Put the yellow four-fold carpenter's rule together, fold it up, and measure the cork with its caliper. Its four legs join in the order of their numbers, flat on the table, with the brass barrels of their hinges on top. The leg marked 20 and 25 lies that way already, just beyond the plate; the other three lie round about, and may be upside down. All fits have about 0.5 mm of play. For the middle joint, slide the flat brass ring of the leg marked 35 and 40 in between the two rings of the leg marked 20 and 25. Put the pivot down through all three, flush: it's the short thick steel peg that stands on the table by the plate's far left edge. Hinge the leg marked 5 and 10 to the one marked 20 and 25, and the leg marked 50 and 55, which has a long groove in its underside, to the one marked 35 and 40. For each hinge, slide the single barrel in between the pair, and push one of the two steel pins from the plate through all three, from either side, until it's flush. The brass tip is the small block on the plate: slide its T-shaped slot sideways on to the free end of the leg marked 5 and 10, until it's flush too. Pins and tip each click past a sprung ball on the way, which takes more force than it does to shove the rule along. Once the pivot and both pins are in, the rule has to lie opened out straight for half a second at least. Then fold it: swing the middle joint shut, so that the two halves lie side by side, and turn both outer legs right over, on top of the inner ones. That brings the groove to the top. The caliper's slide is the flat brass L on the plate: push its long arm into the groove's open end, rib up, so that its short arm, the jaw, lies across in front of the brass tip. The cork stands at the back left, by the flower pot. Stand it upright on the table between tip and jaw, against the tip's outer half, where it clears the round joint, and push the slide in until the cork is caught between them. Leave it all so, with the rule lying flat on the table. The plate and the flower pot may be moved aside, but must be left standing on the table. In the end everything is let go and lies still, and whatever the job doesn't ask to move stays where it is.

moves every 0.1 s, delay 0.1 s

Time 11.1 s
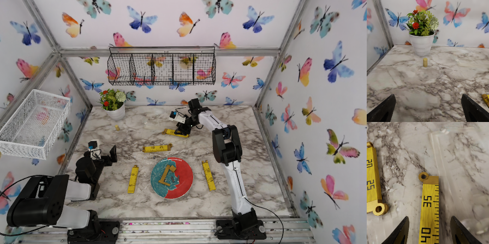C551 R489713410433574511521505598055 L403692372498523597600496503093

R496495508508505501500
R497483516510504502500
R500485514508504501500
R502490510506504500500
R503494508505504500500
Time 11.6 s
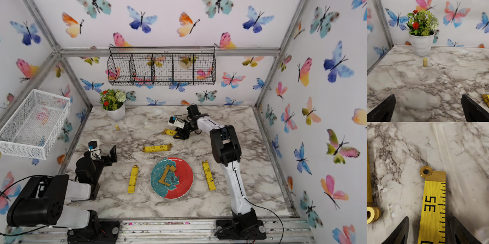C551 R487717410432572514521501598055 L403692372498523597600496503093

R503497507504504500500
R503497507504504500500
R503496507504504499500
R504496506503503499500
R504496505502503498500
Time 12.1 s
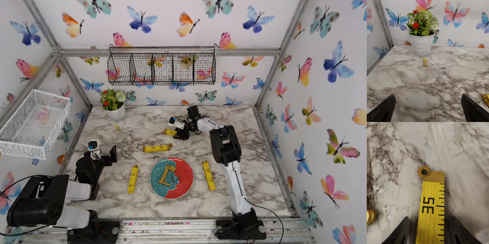C551 R487718411431571516522500598055 L403692372498523597600496503093

R505496504502503498500
R505496504502503498500
R505496504502503498500
R505496504502503498500
R504497504502503498500
R504497503501503498500
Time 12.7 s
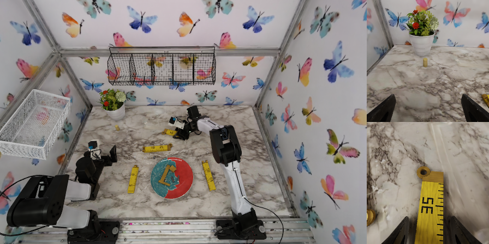C551 R487718411432571517523499597055 L403692372498523597600496503093

R503497502
R502497501
R500497500
R500498500
R499498500
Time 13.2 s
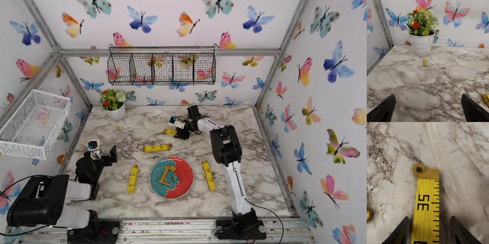C551 R488718412434572519525498597055 L403692372498523597600496503093

R499498499
R499498500
R499498500
R499498500
R499498500
R499498500
R499498499
R499497497500503501500
R499497495500507501500
R499497496501506501500
R497496501502504501500
R495496505503502501500
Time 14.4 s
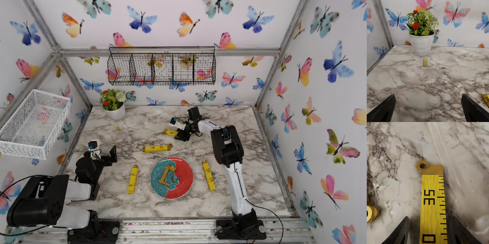C551 R489718409434573520530500595055 L403692372498523597600496503093

R496497504503501500500
R497498504503501500500
R497498503503500500500
R497498502
R498499501
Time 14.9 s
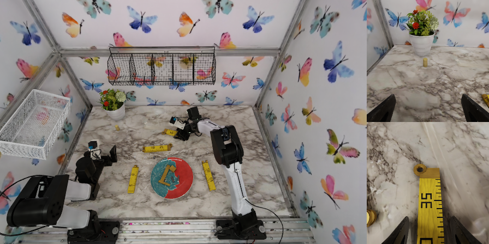C551 R488717410434572522531498595055 L403692372498523597600496503093

hold
hold
hold
hold
R500500500500500500494
R500499500500500500494
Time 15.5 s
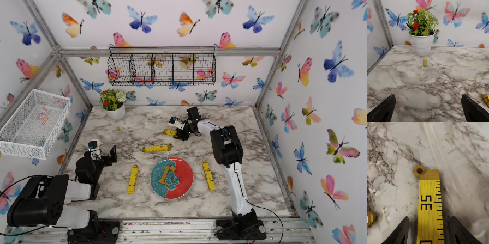C551 R488717411434572523531498595053 L403692372498523597600496503093

R500500500500500500488
R500500500500500500488
R500500500500500500488
R500500500500500500488
R500500500500500500488
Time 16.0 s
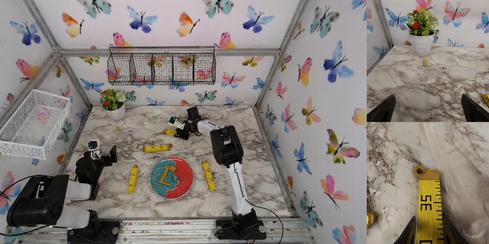C551 R488717411434572523531498595032 L403692372498523597600496503093

R500500500500500500488
R500500500500500500488
R500500500500500500494
R500500500500500500494
R500496500500500500494 L505498497499502495494
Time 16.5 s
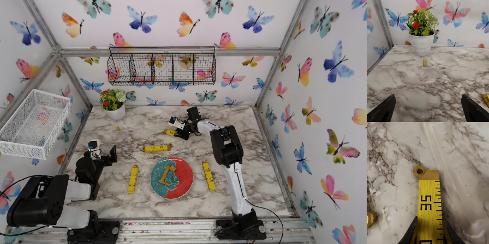C551 R488717411434572523531498595030 L403692372498523597600496503093

R501492500500500500504 L511497494497505490494
R500482499 L523493486494511478488
R500472499 L534491479491516468488
R495463491500495501500 L544494472484520458488
R490456484500490502500 L551500468477523453488
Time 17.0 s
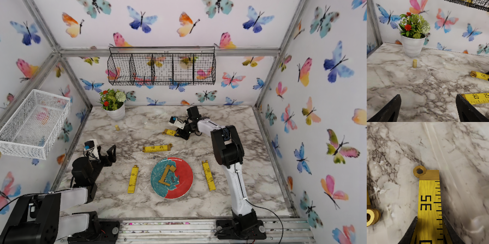C551 R489714409436573522531499595030 L410685368515521596596472491074

R481455466499481504500 L555504466469525450488
R473457448497472506500 L556500466466525449488
R467461432495465509500 L556494465463524451488
R465463424494461512500 L556490463461524452488
R466464420494460515500 L554488463461523457488
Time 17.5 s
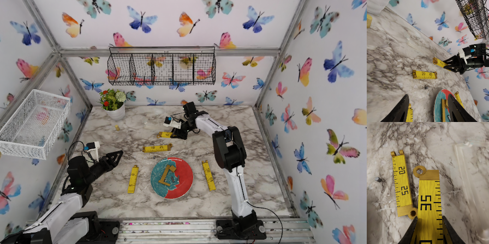C551 R481701393430572500503503600030 L429684357556531577560420489051

R468462419494460518500 L552485464462523460490
R470460422494463520500 L541485470468519469494
R471459425494465522500 L531486477475515476500
R477462439494472521500 L519488486484509485500
R483466453495478519500 L511489492491506491500
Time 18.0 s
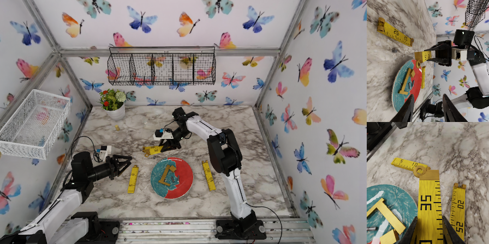C551 R469693366427559465459505591030 L443682347580529552526404513041

R491473472495487514500 L506489497496504495500
R496478485496493510500 L504489499499503497500
R498482492496496508500 L503490500501502498500
R498484494496498507500 L503490500
R498484495496498506500 L502491501
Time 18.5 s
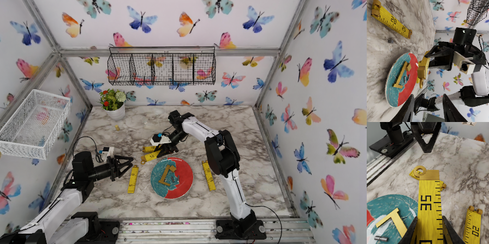C551 R467690360427554457450502587030 L444681347582528550523404517041

R498485496496498506500 L502493500
R498486497496499505500 L501496500
R499491498497499504500
R500497498497500501500
R501500499
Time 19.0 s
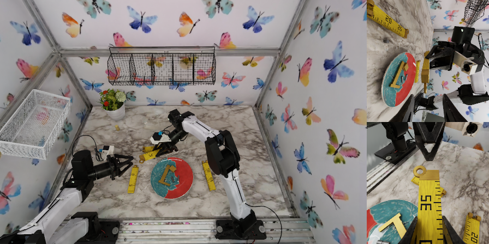C551 R466686359425548454449502586030 L444679347583527549522404515041

hold
R500502501
R500502501
R500502501
R500502501
R500502501
R500502501
R500502501
R500502501
R500502501 L507503503499500499500
R500502501 L515506507
R500502501 L518508511498499498500
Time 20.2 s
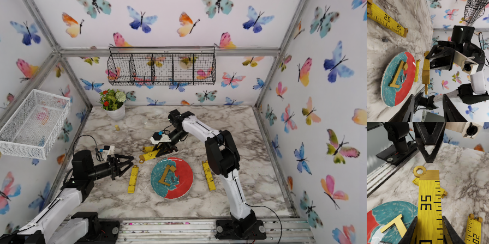C551 R466686358425548454449503586030 L447679346584526546522404515041

R500502501 L515508513499497498500
R500502501 L510507514500495498500
R500502501 L505504511501495498500
L503505509501496499500
L502506507500496499500
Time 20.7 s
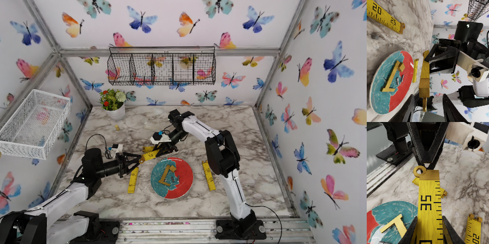C551 R466686358425548454449502586030 L453681350585526546520403517041

L504508506499497499500
L505508506499497499500
L505509506499497499500
L504507506500497499500
L501506504500497499500
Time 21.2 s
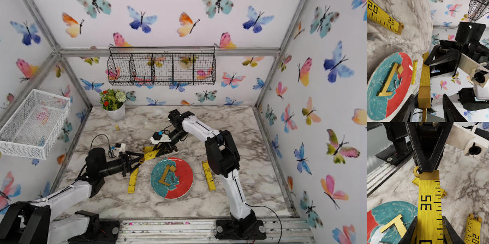C551 R466686358425548454449502586030 L456682351585525545519403517041

L498505503500497500500
L497505502500497500500
L497506501499497500500
L497506501
L498506501
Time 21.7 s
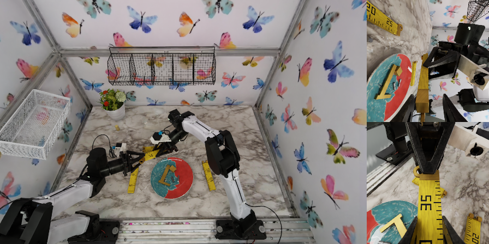C551 R466686359425548454449502586030 L456682352585525547518403517041

L499505500
L499502500
hold
hold
L500500500500500500494
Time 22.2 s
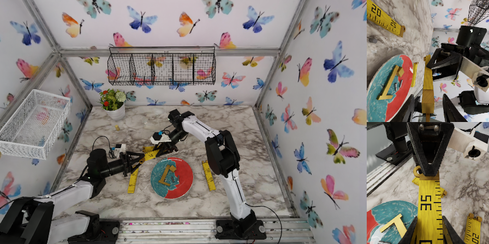C551 R466686359425548454449502586030 L455683352584525548518403518041

L500500500500500500494
L500500500500500500488
L500500500500500500488
L500500500500500500488
L500500500500500500488
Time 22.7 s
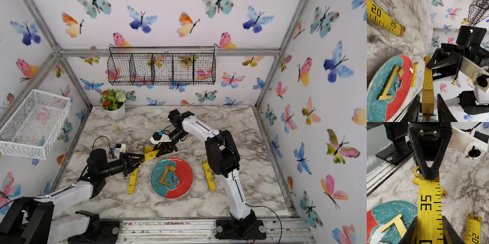C551 R466686359425548454449502586030 L455683352584525548518403518022

L500500500500500500489
L500500500500500500491
L500499500500500500492
L500499500500500500495
L500499500500500500495
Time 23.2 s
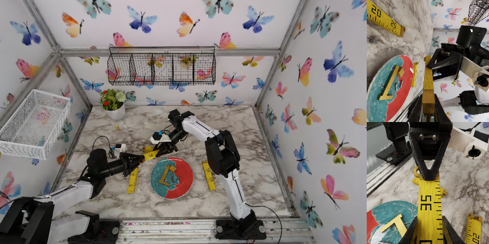C551 R467686358425548454449503586030 L455683352584525548519403518014

R500501500500500501536 L500499500500500500504
R500501500500500501536
R500501499500500501523
hold
R500501498 L501498500
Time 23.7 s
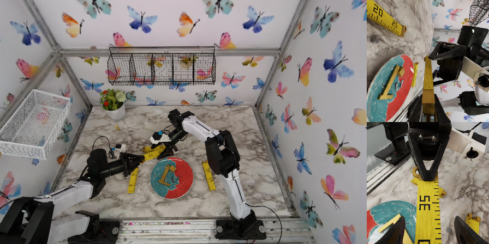C551 R466686359425548455449501586066 L455684352584526548519404519014

R501501497 L501498500
R501501497 L501498500
R501501497 L500498500508502503500
L500498500514504507500
R500498499 L500498500529508515500
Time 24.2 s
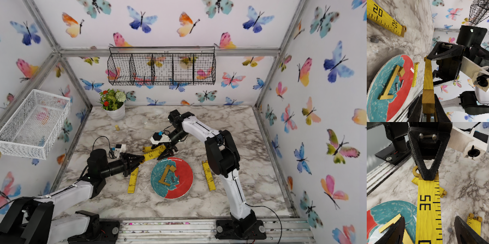C551 R466687358425548454449502586066 L455684352584526548521403516014

R500498500 L500498500541512522500
R500498500 L500498500552515529500
R500498500 L500498500559517533500
R500498500 L500498500564518535500
L500498500566519536500
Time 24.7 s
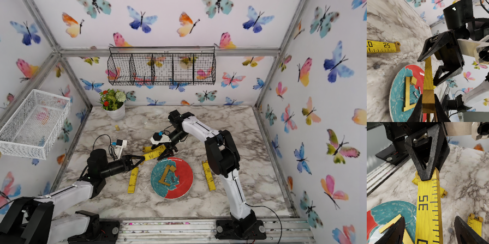C551 R466687358425548454449503586066 L455684352584526548548422459014

L500498501567519537500
R500498500 L500498500568520537500
L500498500568520537500
L500498500568520537500
L501498500568520537500
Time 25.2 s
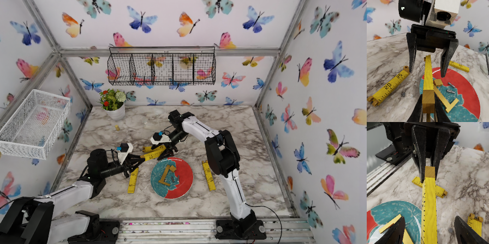C551 R466687358425548454449503586066 L456683352584526548550499413014

L501498500567520537500
L501498500567520537500
L501498500567520537500
L501498500565519536500
L501498501563519535500
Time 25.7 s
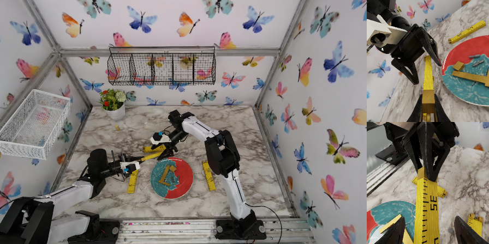C551 R466687358425548454449503586066 L456684351584526548512577437014

L501497501551515528500
L500497501540512522500
L500497501526508514500
L500497501515505508500
L501497501508503504500
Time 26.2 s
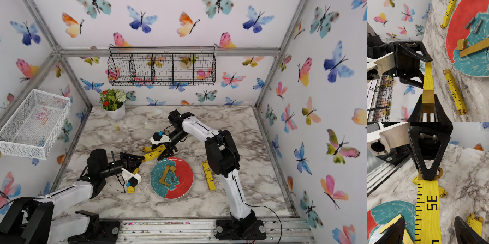C551 R466687358425548454449503586066 L456684351584526548483596479014

L501497501504502501500
L501497501
L500497501
L501497501
L501497500
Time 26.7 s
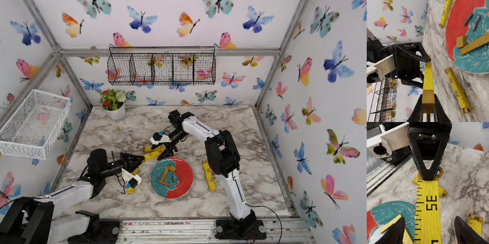C551 R466686358425548454449503586066 L456684351584526548481596482014

L501497500
L501497501
L501498501
L501498501
hold
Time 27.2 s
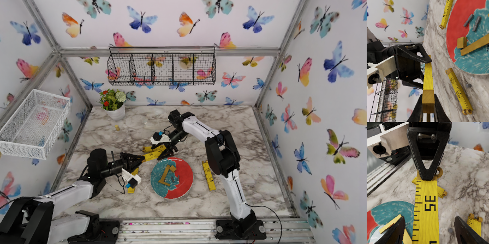C551 R466686358425548454449502586066 L456683351584525548481597483014

hold
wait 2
R502499498498500499494
R504498496497501498494
R503498496497501498488
R503498497497501499490
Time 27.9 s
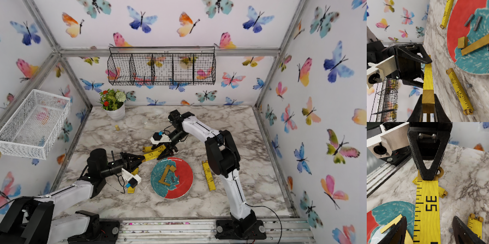C551 R467686358425548454449503586057 L456683351584525548481597483014

R502500498498500499493
R502503498
R502503498
R502503498
R502503499
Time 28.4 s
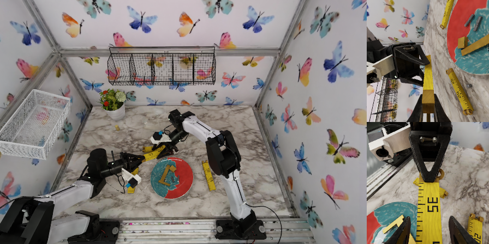C551 R467685358425548454449504586051 L456683351584525548481597482014

R501503499
R501503500
R501502500
R500502500
R500502500
R500502501
R500502500
R500502500
R500502500
R500502500
hold
R500502500499500500494
R500502501499500500494
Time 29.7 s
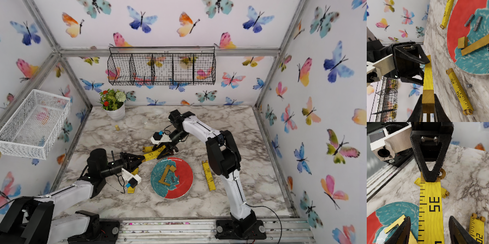C551 R467685357425547453449505586049 L456683351584525548481597482014

R500502500499500500488
R500502500500500499488
R500502500500500499488
R500502500500500499488
R500502500500500499488
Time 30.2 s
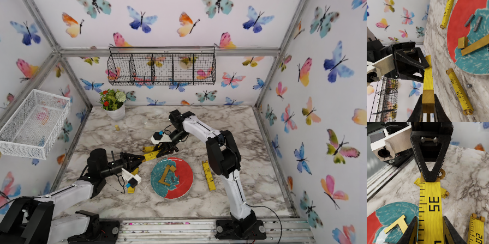C551 R467685357425547453449505586030 L456683351585525547481597482014

R500502500500500499488
R500502500500500499494
R500502500500500499494
R499502500500500499494
R500502500499500499504
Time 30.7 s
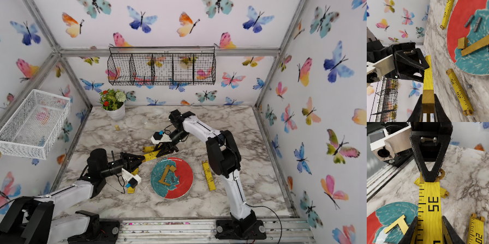C551 R467685357425547453449505586030 L456683351585525547481597482014

hold
hold
hold
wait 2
L499499501501500500530
L499499501501500500530
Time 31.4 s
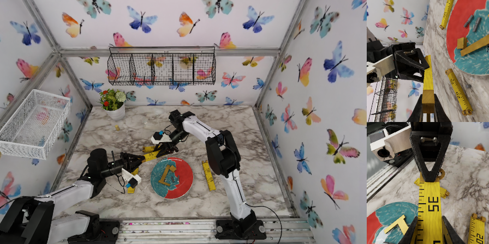C551 R467686357426547453449506586030 L456683351584525548481597482025

L500500500500500500518
R498495501 L500503498
R498494501502500503500 L499504498
R498494501502500503500 L500504498
R498494501502500502500 L494502495
R498494501 L488501492
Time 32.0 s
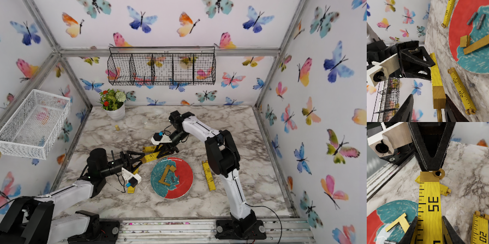C551 R468687357426548453449507586030 L456682352584524549482597484043

R499494501 L477497484497500501500
R499494501 L470496476495501500500
R507499506502503500500 L467501476486498500500
R514503512502505498500 L469509477475495499500
R531511524504511494500 L476518485460489497500
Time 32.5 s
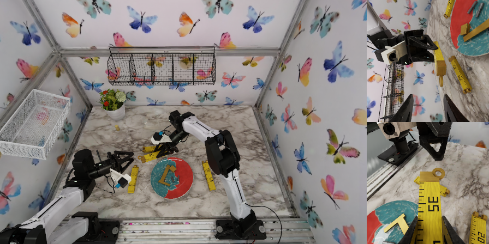C551 R468687358425548454450507587030 L442677349579526556483596479043

R547517535506516491500 L479521491450483495500
R558523544508520488500 L480525494444476493500
R562525549509522487500 L476529497442469493500
R560527549510521487500 L474531498442463494500
R559529547509520486500 L472531498443459494500
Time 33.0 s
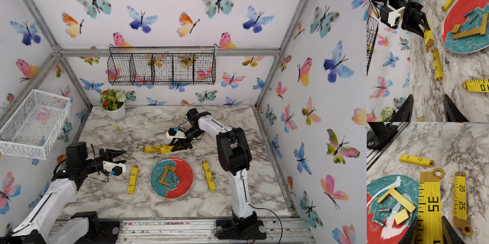C551 R489696374423559476475507597030 L434680352565553555502571429043

R553529543508515489500 L472527499447455495500
R549529539507511491500 L471525499450453496500
R536535527504506494500 L472525499453450497500
R524543518502501495500 L471523499455448498500
R511542509501498496500 L472521498460448500500
